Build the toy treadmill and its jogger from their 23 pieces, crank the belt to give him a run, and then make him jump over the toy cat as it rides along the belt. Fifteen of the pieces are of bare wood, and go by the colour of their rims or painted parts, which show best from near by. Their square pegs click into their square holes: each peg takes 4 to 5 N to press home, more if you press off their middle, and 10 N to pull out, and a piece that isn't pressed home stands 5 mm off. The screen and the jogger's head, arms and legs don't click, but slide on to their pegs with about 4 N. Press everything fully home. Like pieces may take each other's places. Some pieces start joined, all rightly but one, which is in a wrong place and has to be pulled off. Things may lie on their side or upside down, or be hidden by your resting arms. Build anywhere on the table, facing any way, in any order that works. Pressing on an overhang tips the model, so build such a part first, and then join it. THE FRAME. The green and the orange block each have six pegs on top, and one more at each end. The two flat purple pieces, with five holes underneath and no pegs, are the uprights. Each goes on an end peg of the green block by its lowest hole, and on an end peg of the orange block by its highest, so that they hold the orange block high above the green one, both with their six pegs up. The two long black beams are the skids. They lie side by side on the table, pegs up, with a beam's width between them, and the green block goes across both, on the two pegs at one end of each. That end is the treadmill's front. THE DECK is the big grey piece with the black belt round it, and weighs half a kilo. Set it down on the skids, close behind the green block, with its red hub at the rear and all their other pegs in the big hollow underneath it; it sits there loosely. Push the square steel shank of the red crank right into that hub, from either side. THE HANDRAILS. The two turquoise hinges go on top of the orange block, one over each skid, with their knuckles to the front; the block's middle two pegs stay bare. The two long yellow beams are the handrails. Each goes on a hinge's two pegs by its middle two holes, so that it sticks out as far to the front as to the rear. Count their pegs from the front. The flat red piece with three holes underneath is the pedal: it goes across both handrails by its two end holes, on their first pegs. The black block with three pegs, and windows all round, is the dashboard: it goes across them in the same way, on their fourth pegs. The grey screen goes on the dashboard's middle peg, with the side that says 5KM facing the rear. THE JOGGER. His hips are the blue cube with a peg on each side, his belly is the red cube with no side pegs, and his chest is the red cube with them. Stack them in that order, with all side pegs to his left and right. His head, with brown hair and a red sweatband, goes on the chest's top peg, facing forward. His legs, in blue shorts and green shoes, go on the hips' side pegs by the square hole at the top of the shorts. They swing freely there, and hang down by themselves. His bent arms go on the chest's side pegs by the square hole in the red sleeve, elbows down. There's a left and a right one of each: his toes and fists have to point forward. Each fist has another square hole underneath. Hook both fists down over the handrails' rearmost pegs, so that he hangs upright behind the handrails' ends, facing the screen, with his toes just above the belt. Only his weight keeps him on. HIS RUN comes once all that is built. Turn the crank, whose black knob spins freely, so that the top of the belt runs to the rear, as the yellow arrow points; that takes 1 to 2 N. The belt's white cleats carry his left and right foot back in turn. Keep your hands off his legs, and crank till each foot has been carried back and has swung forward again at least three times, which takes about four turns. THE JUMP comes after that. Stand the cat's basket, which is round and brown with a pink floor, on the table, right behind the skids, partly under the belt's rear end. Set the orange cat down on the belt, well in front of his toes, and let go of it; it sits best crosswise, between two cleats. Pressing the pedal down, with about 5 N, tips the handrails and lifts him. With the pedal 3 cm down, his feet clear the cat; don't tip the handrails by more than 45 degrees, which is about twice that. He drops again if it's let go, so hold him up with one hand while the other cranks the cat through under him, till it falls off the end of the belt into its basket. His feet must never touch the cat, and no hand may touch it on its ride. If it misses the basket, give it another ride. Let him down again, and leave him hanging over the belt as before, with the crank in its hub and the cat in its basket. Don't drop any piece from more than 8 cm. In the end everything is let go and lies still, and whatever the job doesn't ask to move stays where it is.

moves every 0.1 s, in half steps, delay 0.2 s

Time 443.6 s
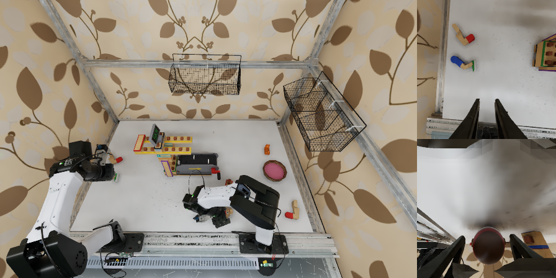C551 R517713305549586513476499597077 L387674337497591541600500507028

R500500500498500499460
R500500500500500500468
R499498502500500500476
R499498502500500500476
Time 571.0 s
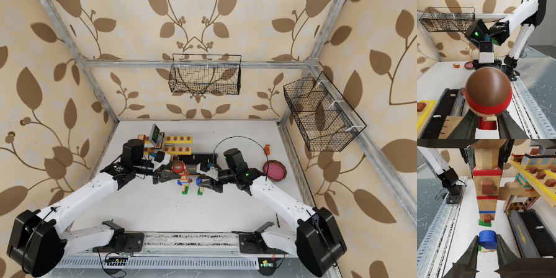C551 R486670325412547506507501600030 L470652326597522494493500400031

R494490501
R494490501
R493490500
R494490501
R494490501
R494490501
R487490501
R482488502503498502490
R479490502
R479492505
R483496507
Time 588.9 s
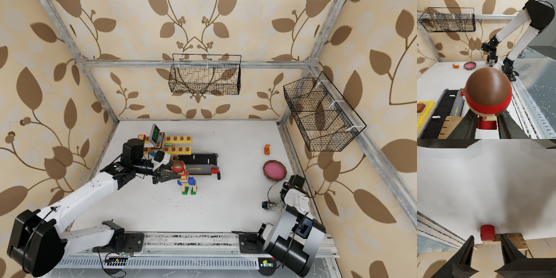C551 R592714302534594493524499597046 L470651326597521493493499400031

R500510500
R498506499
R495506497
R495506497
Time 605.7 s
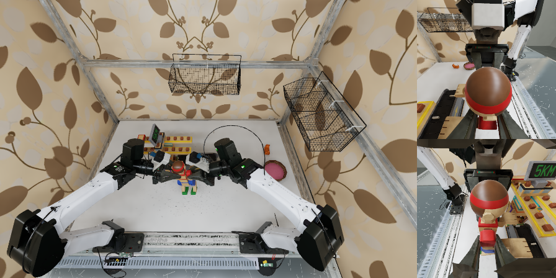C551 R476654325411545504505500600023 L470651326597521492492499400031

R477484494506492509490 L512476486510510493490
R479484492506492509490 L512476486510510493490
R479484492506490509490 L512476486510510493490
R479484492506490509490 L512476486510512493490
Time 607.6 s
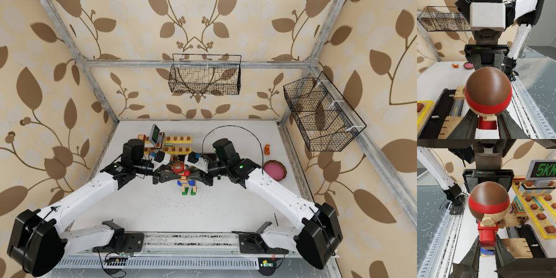C551 R475655325411545504505500600023 L470652326597522493493499400031

R498496499502498501490 L501494498501502498490
R500500500500500500490 L500498500500500500490
R501500498 L500498500
R501500498500500500518
R501500498500500500518
R501500498500500500515
R504502498
R506504499
R506504499
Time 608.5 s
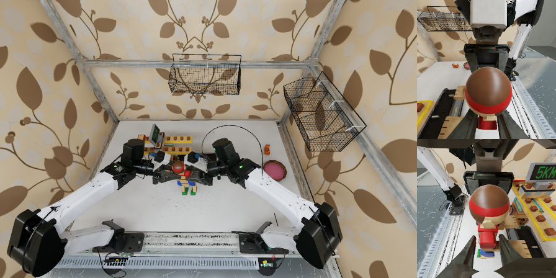C551 R475654325410544504505499600040 L470652326597522493493499400031

R506504499
R506504499
R506504499
R506504499
R506504499
R506504499
R504502501
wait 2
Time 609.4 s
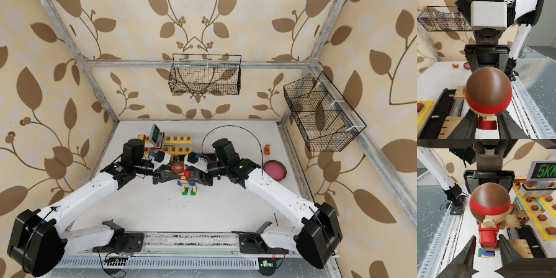C551 R475655325411545504505500600040 L470652326597522492493499400031

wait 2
R526486499
R548474498
R560464501
R556454501
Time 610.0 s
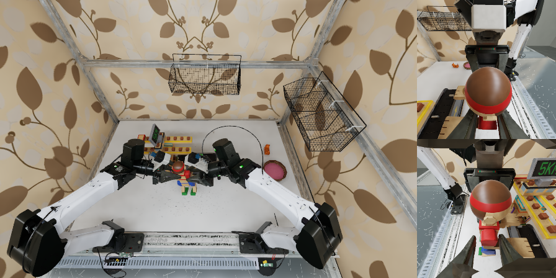C551 R478655325411546504506502600040 L470652326597522492493499400031

R539452542503492507500 L522484503499498504490
R527458583500492510500 L544468507497494508490
R523476622499492512500 L571446507495490514490
R525496633497490515500 L582440512493480517490
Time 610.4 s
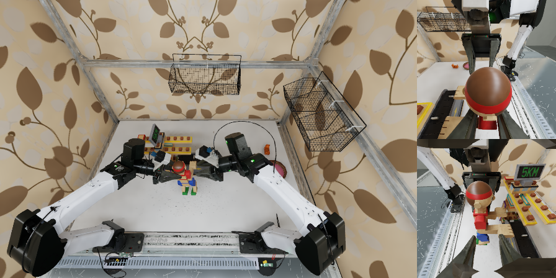C551 R486648333410544507507500600040 L473649325597522490490500400031

R536514632500490520500 L584444520488468521490
R546528631504492522500 L581448531486458520490
R559550621504496522500 L569460554485442521490
R564556614507496525500 L556484579481430523490
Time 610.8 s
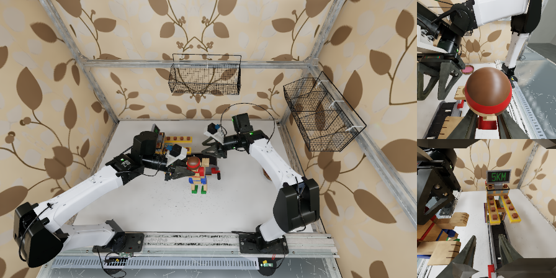C551 R492651358407537506508503600040 L488636323596528494494498400031

R572560605512498528500 L539512601478418524490
R579564603516500529500 L526524612480412525490
R552538564515498523500 L510526617483410520490
R524510532514496515500 L500520618488408516490
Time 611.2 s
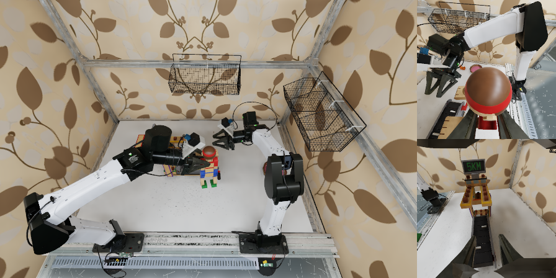C551 R505664377404527509511505599040 L498633331591539517522491403031

R500482507513494509500 L484518616494408513490
R490476500510492507500 L476516613497408510490
R491482499507494505500 L466514610501408508490
R491488499504494505500 L461512607505408506490
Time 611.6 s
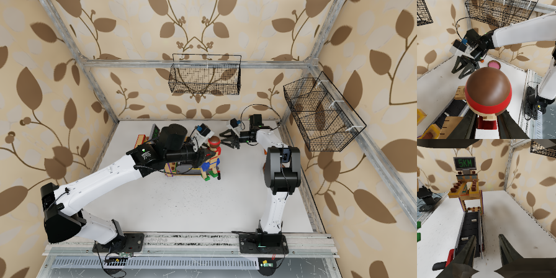C551 R510667382403522511512501599040 L500636344575548546557490418031

R492494497499496504500 L452508598511408505490
R492496497499496504500 L447502592515408503490
R492496497 L441496583519410501490
R492496497 L438490576524410500490
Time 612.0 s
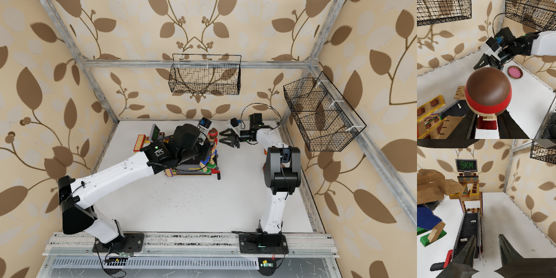C551 R510666382403522511511499599040 L498639356550551570583494444031

R492496497 L435486564527410500490
R492498497 L432484555533410499490
R492498497 L439510538527428500490
R494500498 L447536526523446499490
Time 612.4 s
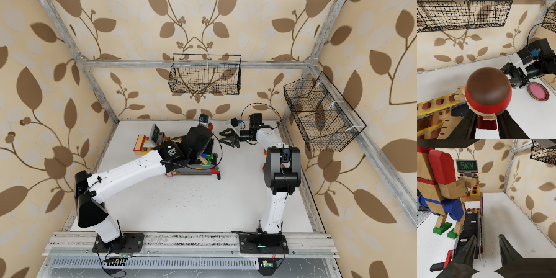C551 R509666382403521511511499599040 L494639365522544587597498477031

R496500499 L457532519517464500490
L468522514514474500490
L477500511514480498490
L480494510512482496490
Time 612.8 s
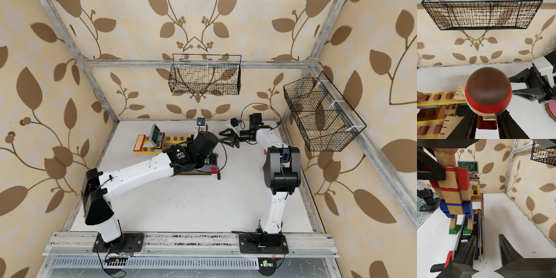C551 R509665381403520510510499599040 L490644367508540591600501491031

L479500509511482498490
L480502508510484500490
L480502508509484501490
L480504508509484501490
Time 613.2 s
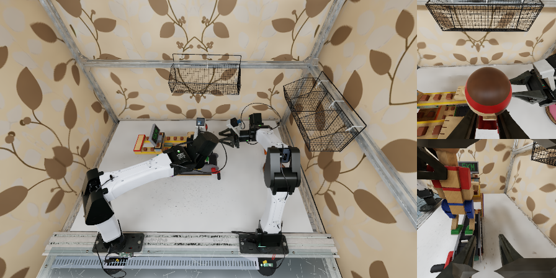C551 R509665381403520510510499600040 L490643368507539592600499493031

L480504508509484501490
L480504508508484503490
L480504508508484503490
L480504508508484503490
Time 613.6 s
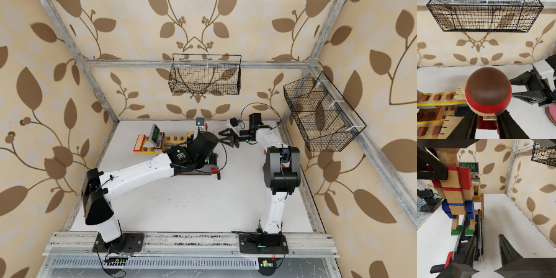C551 R509665381402520510510499600040 L490643368507538592600499493031

L480504508508484503490
L480504508508486503490
L481506506506486502490
L485506504506490502490
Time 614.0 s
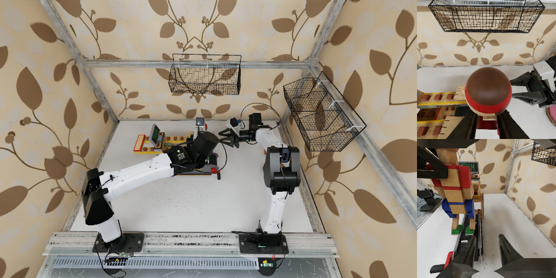C551 R509665381402520510510499600040 L489643368505538593600499495031

L488506504506490502490
L488506504503492502490
L489502505503492502490
L490502503503494502490
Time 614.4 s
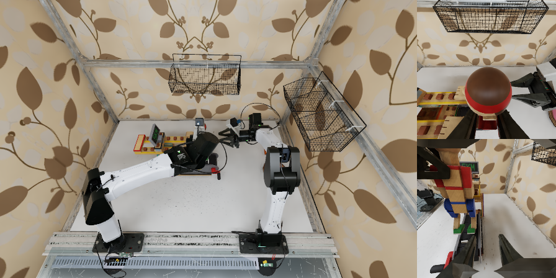C551 R509665381402520510510499600040 L488643368504537593600499496031

L490502503503494502490
L490502503503494502490
L490502503503494502490
L490502503503494502490
L490502503503494502490
L490502503503494502490
L493504503503494502490
L496504502
L497504500
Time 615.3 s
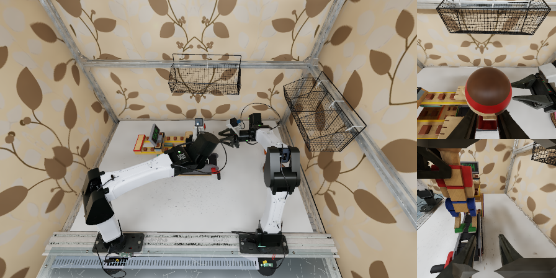C551 R509665381402520510510499600040 L487643368502536593600499498031

hold
hold
hold
L500510500
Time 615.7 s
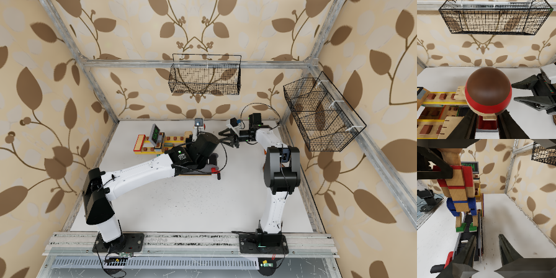C551 R509665381402520510510499600040 L487643369501535594600500500031

L501514498
L502518497
L504518498
L503512500
L502504501
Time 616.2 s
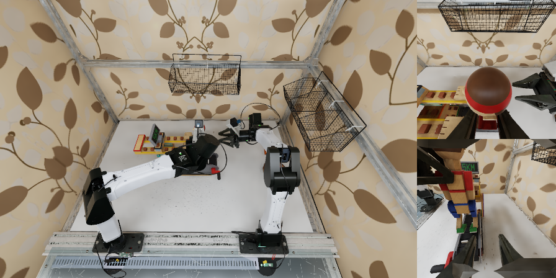C551 R509665381402520510510499600040 L487646368500535594600500500031

hold
hold
hold
hold
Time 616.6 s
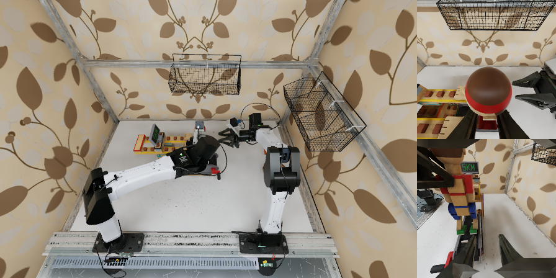C551 R509665381402520510510499600040 L487646368500535594600500500031

L500502500
L500506500
L501506498
L501506498
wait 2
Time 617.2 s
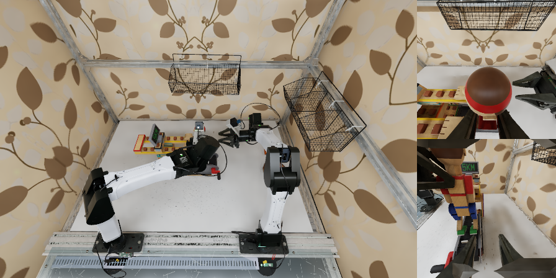C551 R509665381402520510510499600040 L487647368500535594600500500031

hold
hold
L500504500
L500508500
L500506500
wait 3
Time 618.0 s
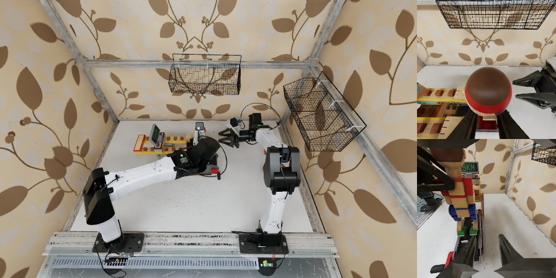C551 R509665381402520510510499600040 L487648368500535594600500500031

hold
L501512498499502502490
L502524497496502502490
L502536497495504504490
L503538495492504504490
L503544495491506506490
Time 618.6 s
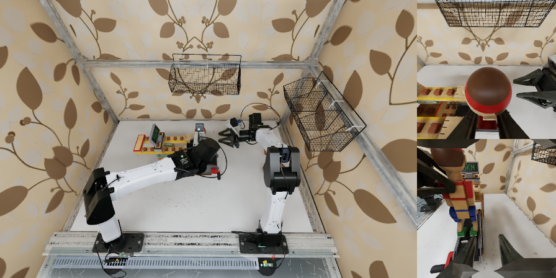C551 R509665381402520510510499600040 L487650368500535594600500500031

L502554494487506508490
L502554494487506508490
L501552491485508511490
L501552491485508511490
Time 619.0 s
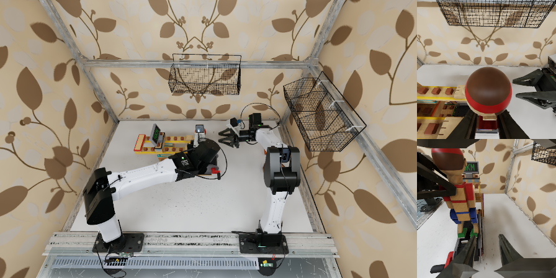C551 R509665381402520510510499600040 L488650368500534594600498500031

L501552491484508513490
L503556490482510514490
L503560490480510515490
L503560490481510513490
L503560490481510513490
L503558490482510514490
L501558488482510514490
L499542492486508512490
L497526493490506510490
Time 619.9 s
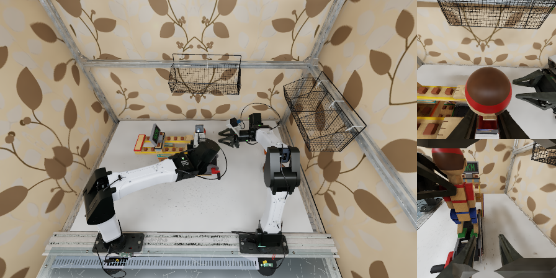C551 R509665381402520510510499600040 L488650368500533594600497501031

L498508496494504508490
L496492499498504506490
L497494498497504505518
L497494498497504505518
L497494498497504505515
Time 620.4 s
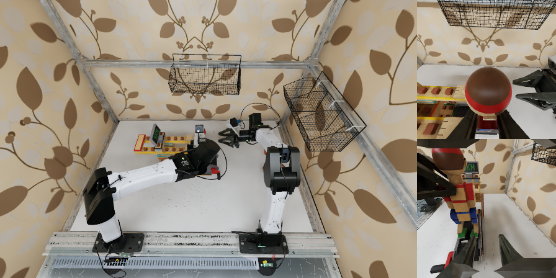C551 R509665381402520510510499600040 L488650368500533594600498501033

L497494498497504505500
L497494498497504505500
L497494498497504505500
L497494498
L497494498
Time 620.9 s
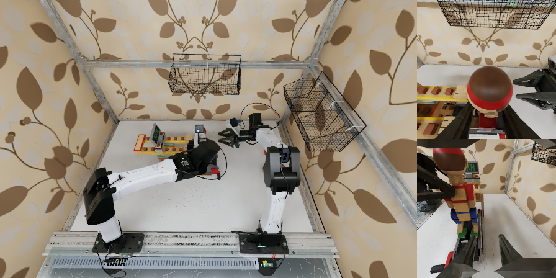C551 R509665381402520510510499600040 L488650368500533594600498501048

L498494499
L500490497
L501490498
L501490498
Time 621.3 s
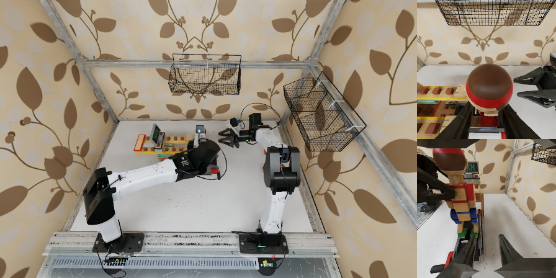C551 R509665381402520510510499600040 L488651368500534594600501500048

L500488500
L500488500
L500488500
L501488498
L501488498
L501488498
L498490499
L498490499
L498490499
L500490497
L500490497
L498490499
L498490499
L498490499
L498490499
L498490499
L498490499
L498490499
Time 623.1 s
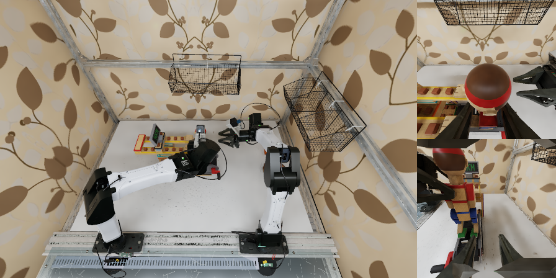C551 R509665381402520510510499600040 L488651368501535594600501499048

L500494500
hold
hold
hold
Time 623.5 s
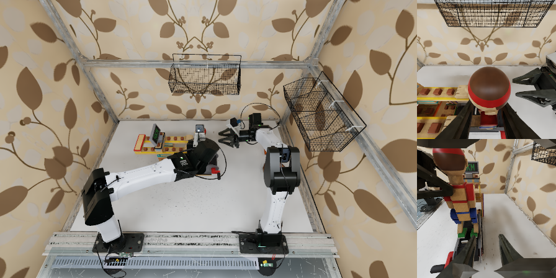C551 R509665381402520510510499600040 L488650368502534594600500498048

R495502477499494502540 L502492477
R489504453499488502540 L501484454
R481504430498484503530 L497474429
R475500414498480506510 L494466412
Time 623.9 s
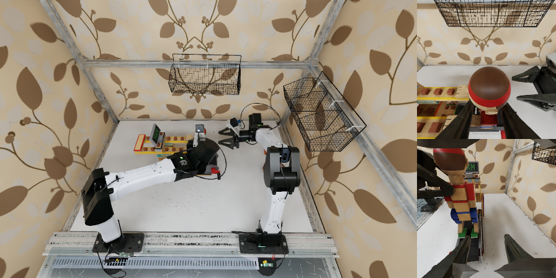C551 R508666380402520508508500600079 L488649366502535594600501498048

R473498424500484507505 L487492425503500500500
R473488441503488507500 L483522441503504500500
R472478463505494506500 L474568450503514502500
R472474480508496506500 L476596448505522503500
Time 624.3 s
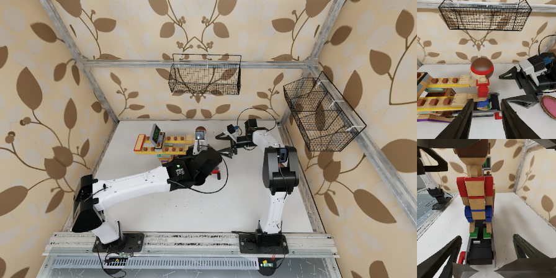C551 R504670370402520499500505600088 L489644352508534594600498492048

R474474489508498506500 L476606448507528500500
R473478493507500505500 L485600445510534493500
R482478494505500503500 L478598452511530488500
R491476496506502502500 L473600456513528485500
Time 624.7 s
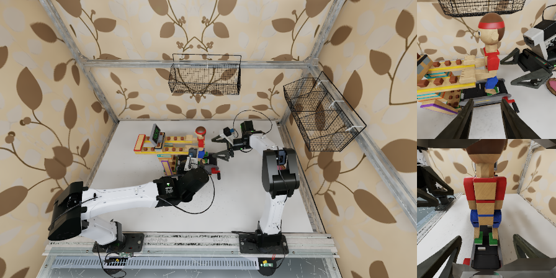C551 R500670368402519498498503600088 L481661344515536592598504483048

R500476497508502503500 L459600461512520484500
R502478494506502502500 L448598463510516485500
R503480492 L433582462510512483500
R503480492 L423572463510510483500
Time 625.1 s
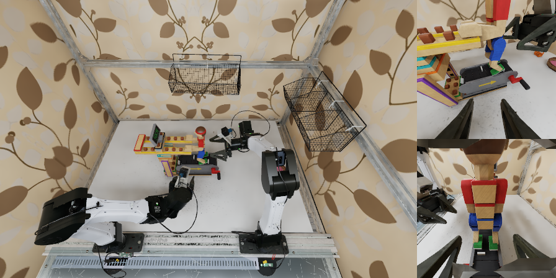C551 R498669369402518498499503600088 L470684336526534590595506470048

R501482491 L450540474507506483500
R501482491 L482510487506504485500
R501482491506500502500 L510488497506504485500
R503482490 L507494497504502491500
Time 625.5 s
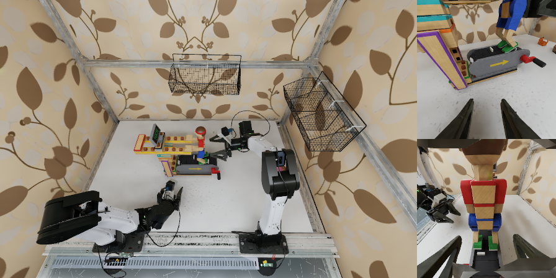C551 R498669369402518498499503600088 L460694331529531590595504468048

R503482490 L501506496
R503482490 L499512494
R503482490 L496514495
R503482490 L495514497
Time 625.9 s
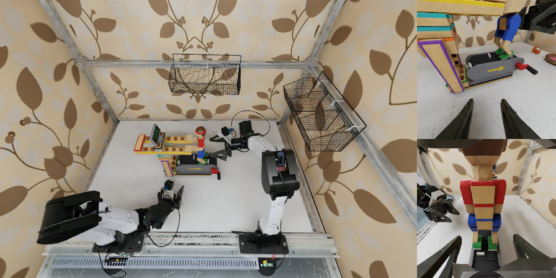C551 R498669369402518498499503600088 L461691331532527591594499467048

R503482490 L495514497
R501484491 L495514497
R502488494 L493514495
R501496498 L493514495
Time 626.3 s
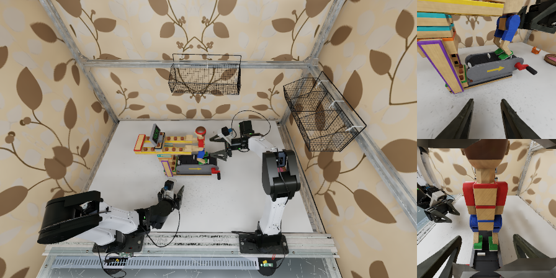C551 R498668368402517499499502600088 L461691331532527591594498467048

L493514495
L493514495
L495514497
L493514495
L492514497
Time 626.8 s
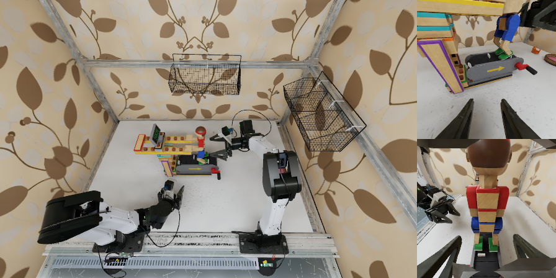C551 R498667368402517499499501600088 L462691331532527591594498467048

L492512497
L492512497
L492514497
L492514497
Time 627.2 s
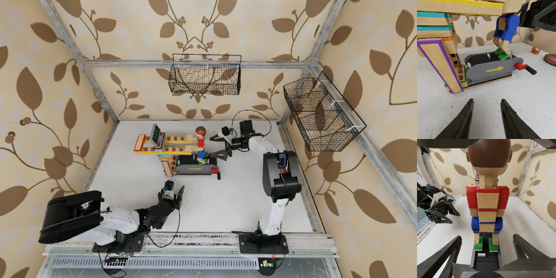C551 R498667368401517499499501600088 L462691331533527591594498467048

L492514497
L492512497
L492512497
L492512497
R483504500 L492512497
R468506500 L492512497
R461504499 L492512497
R460494504 L492512497
R467490511507502497500 L494510498
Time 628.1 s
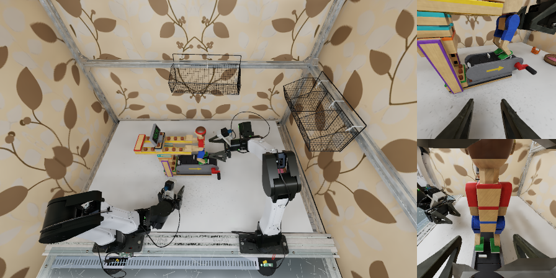C551 R496669367401516498498503600088 L462691331532527591594498467048

R475492511507504497500 L497504498
R476496510505506496500
R477500508503506495500
R476498510503506495500
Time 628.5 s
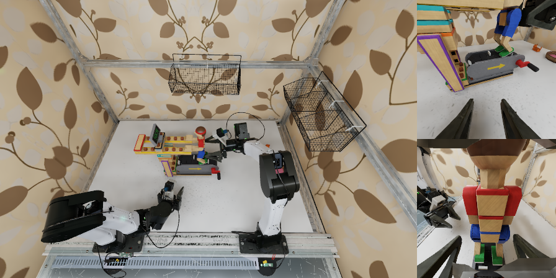C551 R491669367401515496496502600088 L461693331532528590594500466048

R475494511506506495500
R481496509505506496500
R487498508505506496500
R493498510503506495500
